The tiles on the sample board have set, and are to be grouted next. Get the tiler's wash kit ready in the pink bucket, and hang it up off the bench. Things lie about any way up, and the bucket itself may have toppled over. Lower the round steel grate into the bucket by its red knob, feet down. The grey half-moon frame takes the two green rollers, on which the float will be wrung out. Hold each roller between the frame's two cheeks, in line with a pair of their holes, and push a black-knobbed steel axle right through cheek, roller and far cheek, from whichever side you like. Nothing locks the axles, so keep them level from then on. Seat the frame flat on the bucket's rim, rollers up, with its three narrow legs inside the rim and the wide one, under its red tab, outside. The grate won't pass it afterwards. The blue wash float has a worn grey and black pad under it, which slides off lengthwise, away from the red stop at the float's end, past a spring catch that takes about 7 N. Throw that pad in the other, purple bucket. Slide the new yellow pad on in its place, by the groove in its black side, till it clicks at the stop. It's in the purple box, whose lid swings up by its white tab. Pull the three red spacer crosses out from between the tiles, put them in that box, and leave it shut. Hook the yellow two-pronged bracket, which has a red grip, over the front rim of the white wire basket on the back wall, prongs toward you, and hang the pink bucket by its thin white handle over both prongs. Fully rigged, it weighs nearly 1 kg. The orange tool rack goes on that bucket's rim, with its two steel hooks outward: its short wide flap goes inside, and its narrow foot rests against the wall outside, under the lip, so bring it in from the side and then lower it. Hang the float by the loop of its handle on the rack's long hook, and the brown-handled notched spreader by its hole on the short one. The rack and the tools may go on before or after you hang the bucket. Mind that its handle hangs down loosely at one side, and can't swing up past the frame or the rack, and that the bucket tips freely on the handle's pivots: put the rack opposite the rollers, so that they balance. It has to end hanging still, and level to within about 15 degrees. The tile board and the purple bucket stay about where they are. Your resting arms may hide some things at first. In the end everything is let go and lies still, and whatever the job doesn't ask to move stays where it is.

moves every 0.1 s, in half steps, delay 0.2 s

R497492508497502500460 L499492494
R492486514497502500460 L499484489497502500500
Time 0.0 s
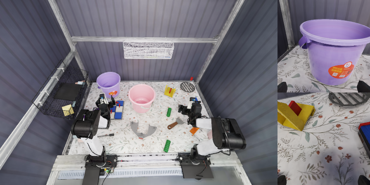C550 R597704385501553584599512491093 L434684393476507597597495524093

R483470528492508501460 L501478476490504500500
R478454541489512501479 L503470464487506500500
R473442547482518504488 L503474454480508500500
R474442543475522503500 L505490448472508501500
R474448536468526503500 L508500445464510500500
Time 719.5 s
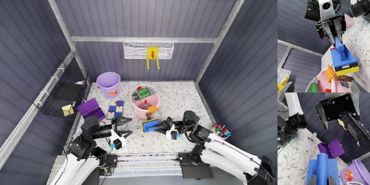C550 R523656315401512494487431572016 L493641313596511526502589454075

R524588496459490478490 L502510494493504502500
R527592495457490477490 L502510494493504502500
R528594494456488475490 L502510494493504502500
R531600499450488473490 L502510494493504502500
R530596498449488475490 L502510494493504502500
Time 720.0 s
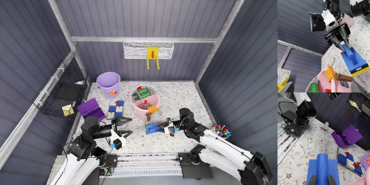C550 R527670320403524491480451585016 L493641313596511526502589454075

R523560487464488484490 L502510494493504502500
R521544483469488488490 L502510494494504501500
R518536481469488491490 L502508494
R517540485466490491490 L501506496
R514532478472492493490 L501506498
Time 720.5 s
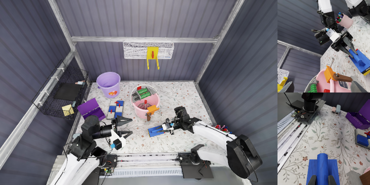C550 R532686325409536482473477593016 L493642312596512525502588453075

R514524475474492495490 L501506498
R511516476474494497490 L501506498
R510516480472494496490 L501506498
R510516477472494496490 L501506498
R510514477474494497490 L501506498
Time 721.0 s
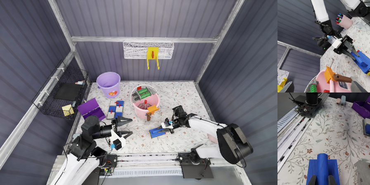C550 R534692326411540477470488595016 L493642312596512525501588453075

R510514475474496497490 L500506500
R511514473473496499490 L500506500
R508510473474496500490 L501506498
R505504474477498500490 L501506498
R504498472480498502490 L500506500
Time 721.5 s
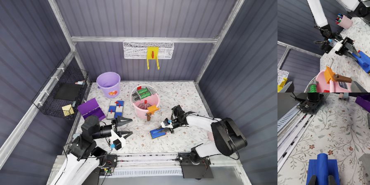C550 R535696327413542474469493595016 L493642312596512525501588453075

R504494472480498502490 L500506500
R504494472480498502490 L500506500
R504494472480498502490 L500508500
R503494474482498504490 L500506500
R503494474482498504490 L500506500
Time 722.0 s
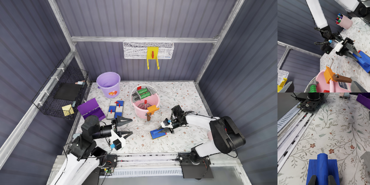C550 R535696327413542474469495595016 L493642312596512524501588453075

R503496477483498502490 L500506500
R503496477485498503490 L500506500
R502496478486498502490 L500506500
R503496480486498502490 L500506500
R503496480486498502490 L500506500
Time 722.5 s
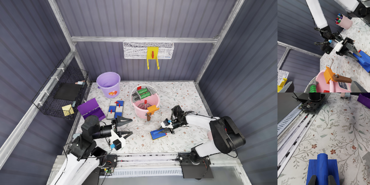C550 R535696326413541473469496595016 L493642312596512524501588453075

R502496481486498502490 L500506500
R502496481486500502490 L500506500
R501496483486500502490 L500506500
R502498481486500502490 L502506501
R502498481486500502490 L502506501
